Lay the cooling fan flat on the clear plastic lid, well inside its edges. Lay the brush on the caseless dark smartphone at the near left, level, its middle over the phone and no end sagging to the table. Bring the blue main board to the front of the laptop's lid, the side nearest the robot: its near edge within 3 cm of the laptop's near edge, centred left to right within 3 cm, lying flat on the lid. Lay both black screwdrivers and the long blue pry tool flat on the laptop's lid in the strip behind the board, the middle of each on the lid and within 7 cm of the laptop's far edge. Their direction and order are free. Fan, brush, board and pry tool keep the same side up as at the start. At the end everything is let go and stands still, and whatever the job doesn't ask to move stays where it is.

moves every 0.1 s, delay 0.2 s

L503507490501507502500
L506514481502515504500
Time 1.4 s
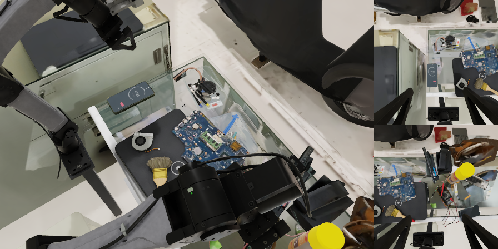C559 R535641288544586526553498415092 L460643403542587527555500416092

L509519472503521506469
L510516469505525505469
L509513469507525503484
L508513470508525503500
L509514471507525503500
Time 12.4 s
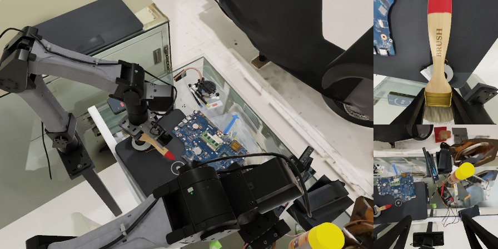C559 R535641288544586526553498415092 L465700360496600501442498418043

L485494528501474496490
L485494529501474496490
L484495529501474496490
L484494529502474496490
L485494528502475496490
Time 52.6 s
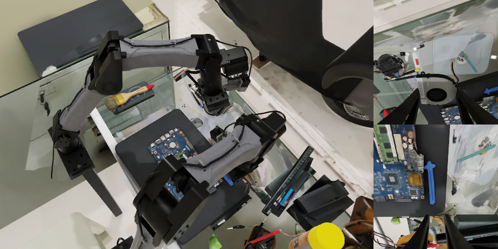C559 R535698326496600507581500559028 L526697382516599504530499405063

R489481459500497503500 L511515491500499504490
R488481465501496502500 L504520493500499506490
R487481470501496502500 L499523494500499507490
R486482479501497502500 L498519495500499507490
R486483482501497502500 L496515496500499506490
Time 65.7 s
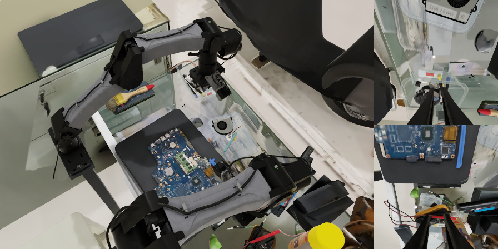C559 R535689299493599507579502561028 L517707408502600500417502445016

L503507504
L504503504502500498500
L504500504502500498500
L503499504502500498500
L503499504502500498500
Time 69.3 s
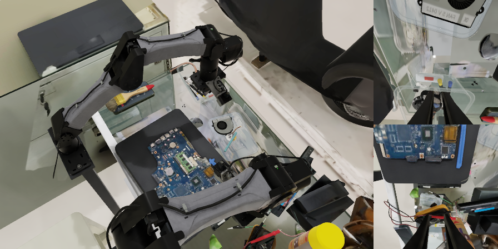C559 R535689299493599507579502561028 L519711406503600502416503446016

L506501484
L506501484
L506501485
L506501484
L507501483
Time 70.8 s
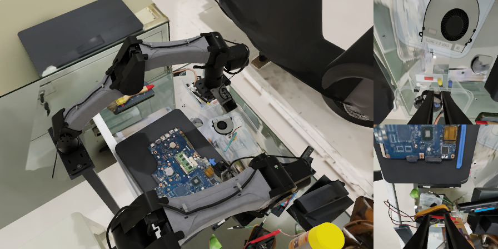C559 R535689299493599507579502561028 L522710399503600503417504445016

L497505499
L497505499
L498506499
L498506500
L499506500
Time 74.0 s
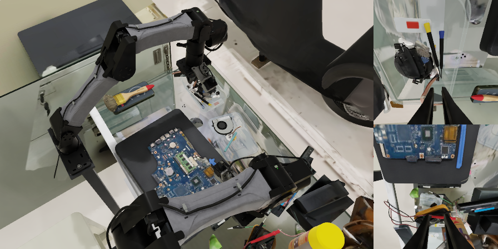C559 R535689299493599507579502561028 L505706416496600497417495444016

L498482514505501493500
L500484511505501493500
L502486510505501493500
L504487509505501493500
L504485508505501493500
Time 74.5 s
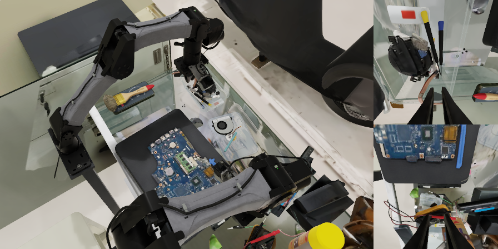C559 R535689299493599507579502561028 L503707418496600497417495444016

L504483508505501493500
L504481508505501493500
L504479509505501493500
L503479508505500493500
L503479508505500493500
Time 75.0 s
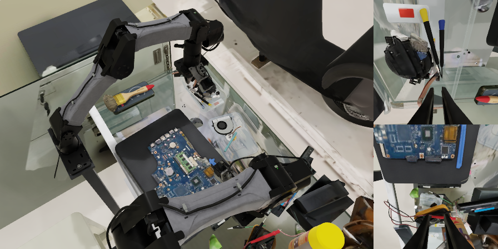C559 R535689299493599507579502561028 L503709419497600497417496445016

L503481507505500494500
L503486506504500496500
L502495503
L500502501
L499503501
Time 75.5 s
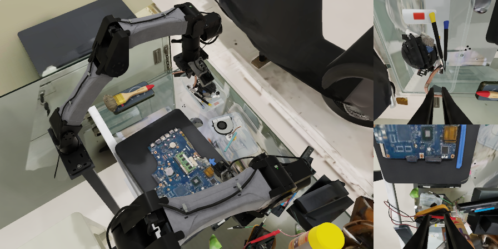C559 R535689299493599507579502561028 L504703420503600501417503445016

L499503501
L499503501
L499503501
L499503501
L499503501
L499503501
L499503501
L499503500
L499503500
L500503500
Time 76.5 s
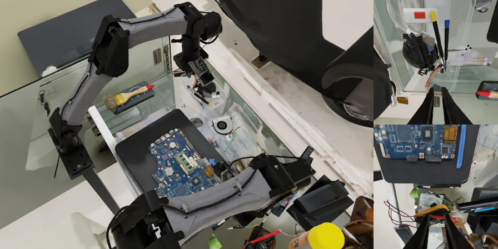C559 R535689299493599507579502561028 L504703421503600502417504445016

L500503500
L500502499
L500502499
L500502499
L500502499
L497507501
L495511502
L495511502
L496511502
L499508503
L500509503
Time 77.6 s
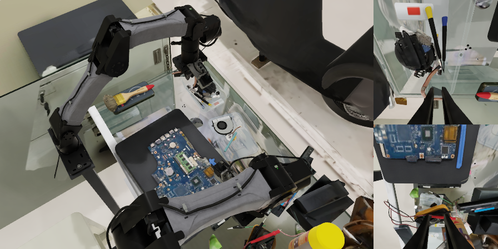C559 R535689299493599507579502561028 L503705420501600501417501445016

L500506503
L501506503
L500508502
L499507502
L499505502
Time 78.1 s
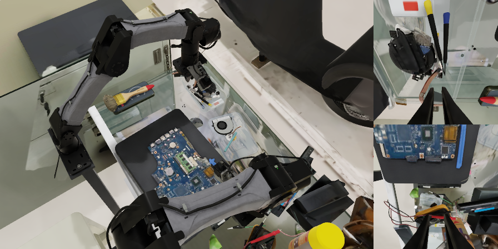C559 R535689299493599507579502561028 L503709421501600501417502445016

L500502502
L500500502
L499500502
L499500502
L499499501
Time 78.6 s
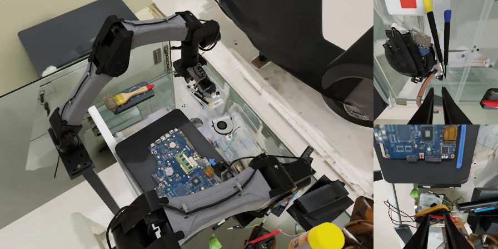C559 R535689299493599507579502561028 L503710421501600501417502445016

L500497501
L500496501
L501495500
L501495500
L501495500
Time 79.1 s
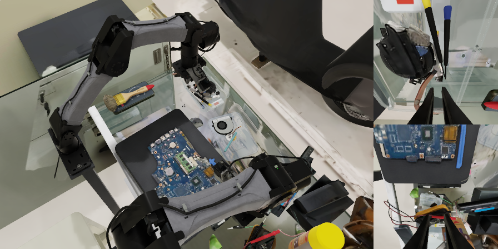C559 R535689299493599507579502561028 L503712421501600501417502445016

L500495500
L500495500
L500495500
L501495500
L501495500
L501497500
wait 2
L502500502
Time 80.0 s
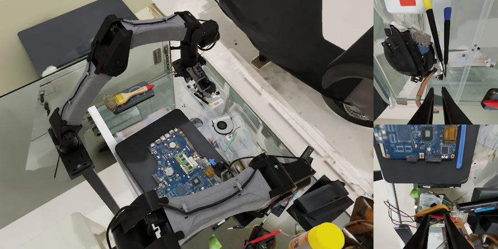C559 R535689299493599507579502561028 L503710421502600502417503445016

L505500503
L507500505
L508501505
L505508503498500502500
L501516501496500505500
L499522500495500507500
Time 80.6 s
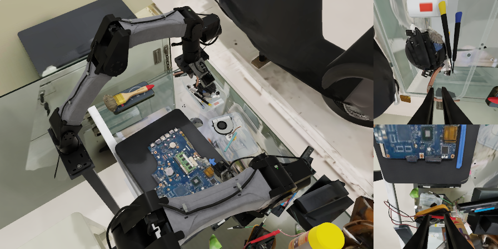C559 R535689299493599507579502561028 L506706423507600505417509445016

L499524499494500508500
L498523499494500508500
L498522498494500508500
L495522497495500508500
L492523495495500508500
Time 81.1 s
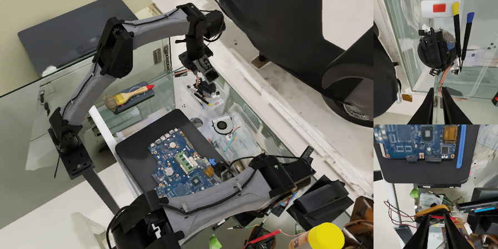C559 R535689299493599507579502561028 L510705426509599506417511445016

L491523494494500508500
L492523494495500507500
L492523495495500507500
L492523495495500507500
L493521495495500506500
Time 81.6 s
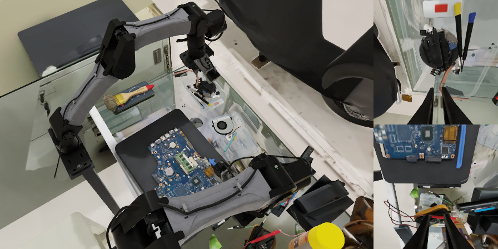C559 R535689299493599507579502561028 L511705426509599506417511445016

L495514496497500504500
L498504498
hold
hold
hold
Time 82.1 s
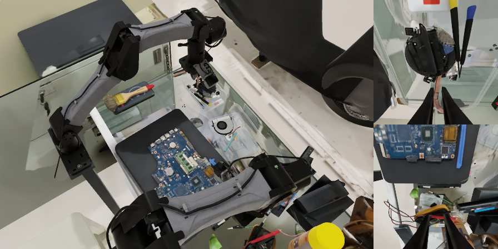C559 R535689299493599507579502561028 L509711425503600502417503445016

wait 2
L501492500
L503486501
L504475502
L504471502
L500476491498498502500
L497481480496496505500
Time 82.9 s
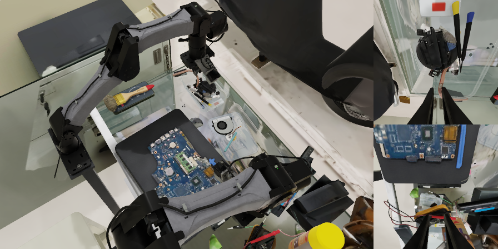C559 R535689299493599507579502561028 L511704427506600504417508445016

L495492463494492507500
L500498452493489507500
L502498454495490505500
L505495451496489503500
L513483457500487496500
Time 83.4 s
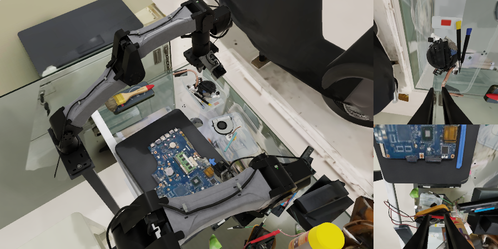C559 R535689299493599507579502561028 L514701421505600503420506440016

L520475472504488491500
L526480474505488489500
L526487477504488489500
L523493478503489490500
L522495485503492490500
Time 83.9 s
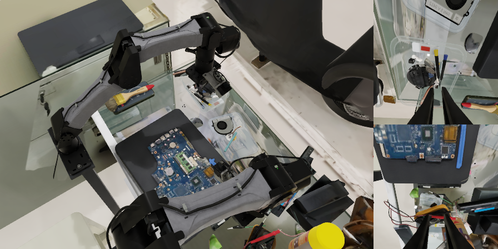C559 R535689299493599507579502561028 L513703406497600499427498432016

L522494492504495489500
L520493497504496489500
L519492499504497489500
L519489498504498489500
L519488499504499489500
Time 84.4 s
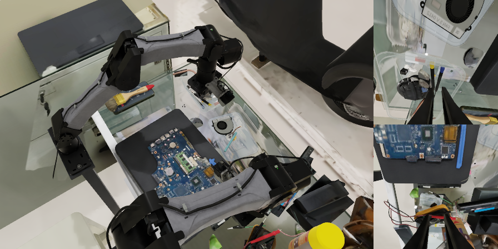C559 R535689299493599507579502561028 L514709402497600499432497426016

L519488498504500489500
L518489498503500490500
L518488498503500490500
L518485498503500490500
L517484497503500491500
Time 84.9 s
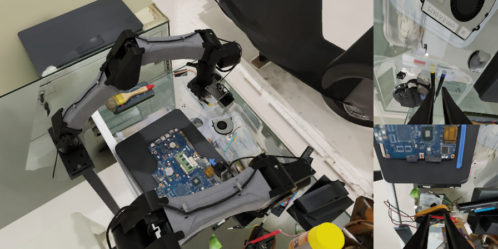C559 R535689299493599507579502561028 L515712402498600500433498426016

L517483497503500491500
L516482497503500491500
L517482497503500491500
L514484497503500492500
L510489498502500495500
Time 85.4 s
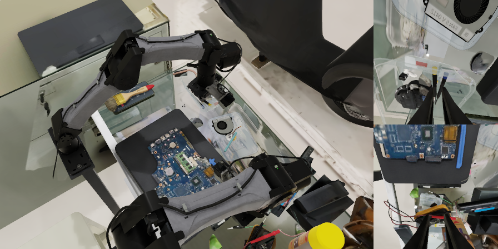C559 R535689299493599507579502561028 L516711402500600501433501426016

L505496500
L501501501
L500502501
L500502501
L500502501
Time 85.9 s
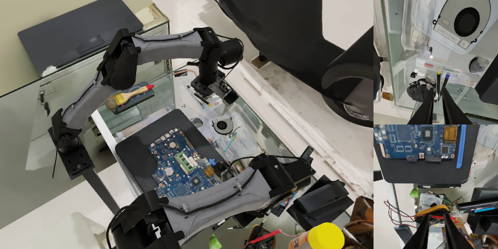C559 R535689299493599507579502561028 L519707401506600503433506426016

L500502501
L500502501
L500502501
L500502501
L500502501
L500502501
L500502501
L500503501
L499503501
L499504500
L498505500
L498504499
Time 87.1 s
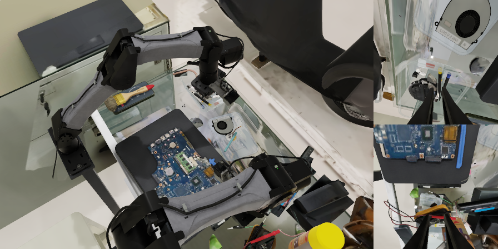C559 R535689299493599507579502561028 L520707401507600503433507426016

L498505500
L498507499
L498509499499500502500
L498510499
L498511499499500502500
L498513499499500503500
L498515499498500503500
L498517499498500503500
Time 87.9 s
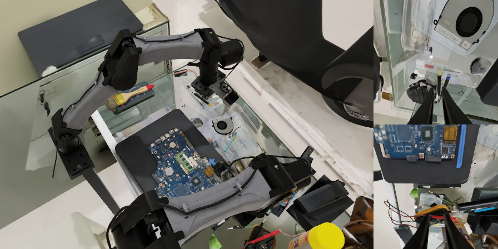C559 R535689299493599507579502561028 L519709401506600503433506426016

L499515499499500503500
L501509499
L501508500
L501508501499500501500
L501507500
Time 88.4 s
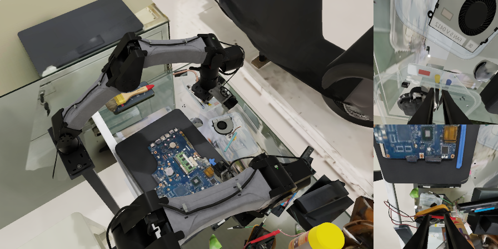C559 R535689299493599507579502561028 L519714401501600501433502426016

L501510500
L500510499499500502500
L500508499
L500506499
L499503499
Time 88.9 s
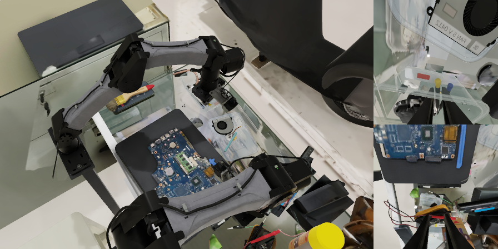C559 R535689299493599507579502561028 L519717401500600501433501426016

hold
hold
L499500500500500500492
L499500500500500500492
hold
hold
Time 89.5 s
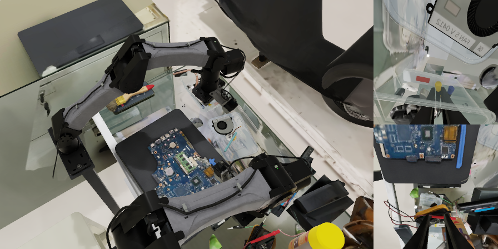C559 R535689299493599507579502561028 L519718401500600500433500426012

hold
hold
L499500499500500500491
L499500500500500500491
L499500500500500500493
L499500500500500500493
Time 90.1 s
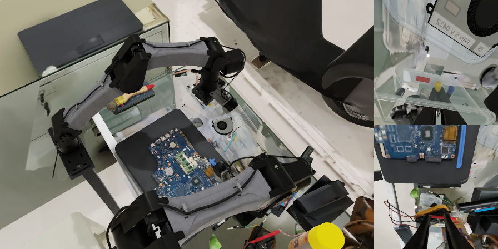C559 R535689299493599507579502561028 L519718401500600500433500426008

L499500499500500500493
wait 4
L499494500500500499493
L500487500501500498493
L500480499501500497493
L500474499501500495493
L498468498502499495493
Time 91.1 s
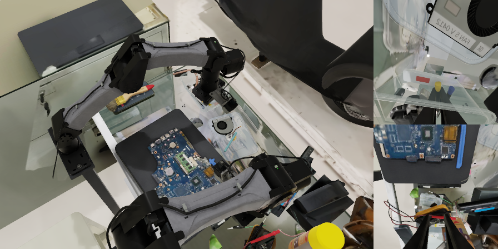C559 R535689299493599507579502561028 L519718401500600501433500426007

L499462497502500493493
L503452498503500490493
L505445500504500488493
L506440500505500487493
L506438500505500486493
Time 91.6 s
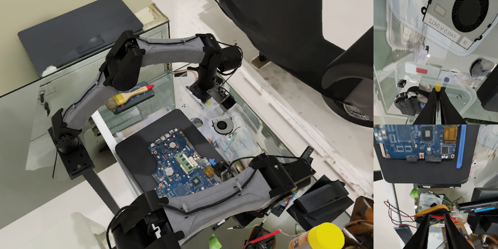C559 R535689299493599507579502561028 L517713400501600501433501426007

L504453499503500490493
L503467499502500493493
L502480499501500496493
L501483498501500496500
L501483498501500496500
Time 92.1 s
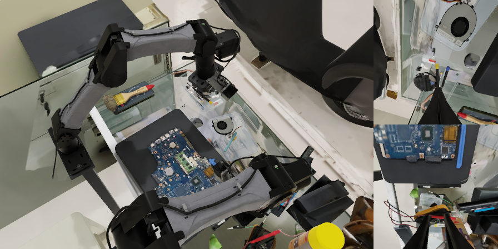C559 R535689299493599507579502561028 L518699401512599505434512426000

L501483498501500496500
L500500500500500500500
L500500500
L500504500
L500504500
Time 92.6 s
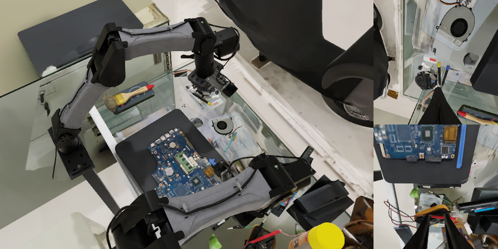C559 R535689299493599507579502561028 L518697401513599506434513426000

L501514500499498503516
L501522500498497505516
L502526501497497505512
L502531501497497506500
L502533501497497507500
L502531501497497506500
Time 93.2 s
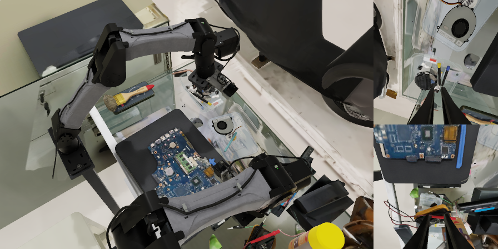C559 R535689299493599507579502561028 L518699401513599506435512425015

L502527501497497506500
L501524500498497505500
L500524500498498505500
L498526500497498506500
L499528500497498507500
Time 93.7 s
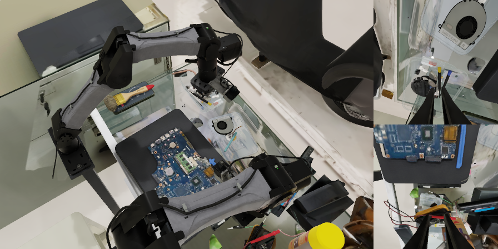C559 R535689299493599507579502561028 L520703401510599505437510423015

L499527500497498506500
L497523499497498506500
L496518499498499505500
L496518499498499505500
L496518499498499505500
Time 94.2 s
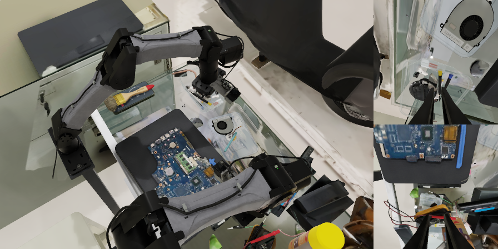C559 R535689299493599507579502561028 L520706401509600504438509422015

L496518499498499505500
L496516499498500505500
L496511499498500504500
L498503500
L499498500
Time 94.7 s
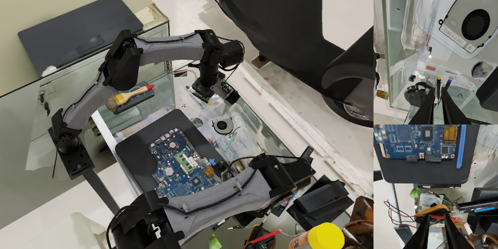C559 R535689299493599507579502561028 L520710401505600503438505422015

L500498500
L498500499
hold
hold
hold
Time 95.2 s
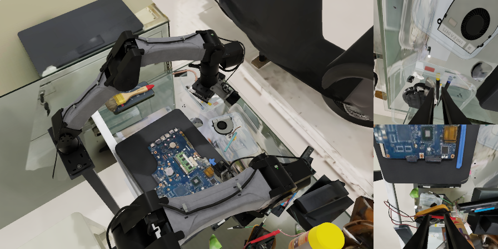C559 R535689299493599507579502561028 L520710401504600502438504422015

L499503500
L499505500
L499508500500500501500
L499510500500499502500
L499515500499499503500
L499517501499499503500
L500514501
L501509501500500501500
L502507501
L502508501500500501500
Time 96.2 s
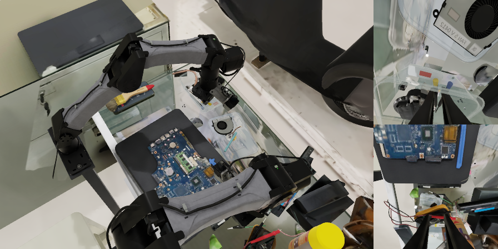C559 R535689299493599507579502561028 L519715400501600500438501422015

L502510501
L502511502
L502508502
L503505502
L503504502
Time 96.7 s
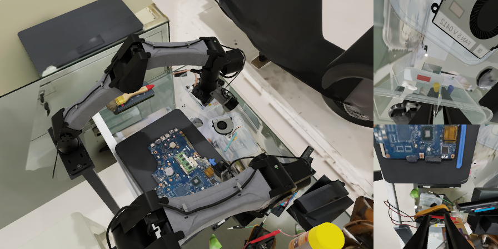C559 R535689299493599507579502561028 L518717400499600500438499422015

L503504502
L503504502
L503504501
L503503501
L503502502
L503502502
L503502502
L503502501
L502502501
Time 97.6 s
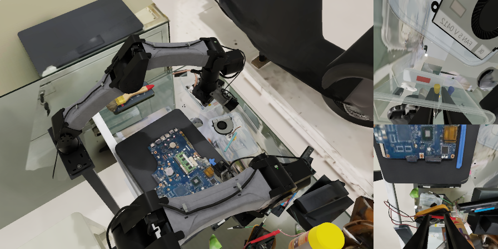C559 R535689299493599507579502561028 L519718400499600500438499422015

L501502501
L501502501
L500502501
L499502500
L499502500
L499502500
L499502500
L499502501
L499502500
L499502500
L499502500
L499502500
L499502500
L499502500500500501493
L499502500500499501493
L499502501
hold
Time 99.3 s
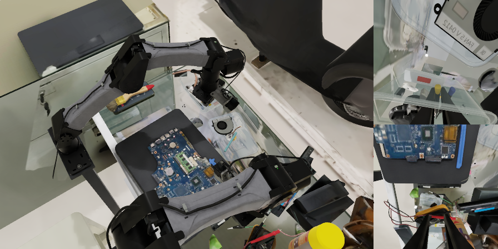C559 R535689299493599507579502561028 L519718400500600500438500421012

hold
hold
L500501500500500501491
L500501500500500501491
L501502501500500501492
L500502501500500501493
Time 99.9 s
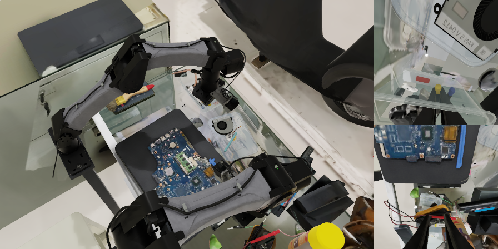C559 R535689299493599507579502561028 L519718400500600500438500421008

L500502500500500501493
L499502500
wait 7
L499497500
L499493499
L499489499
L498485499
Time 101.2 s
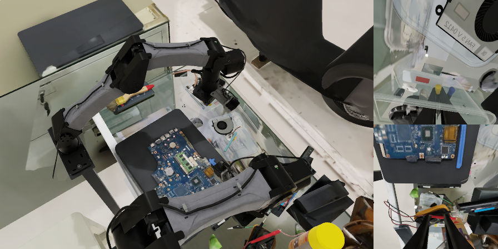C559 R535689299493599507579502561028 L519718401500600500438500421008

L497486499
L496486499
L496486499
L495486499
L495486499
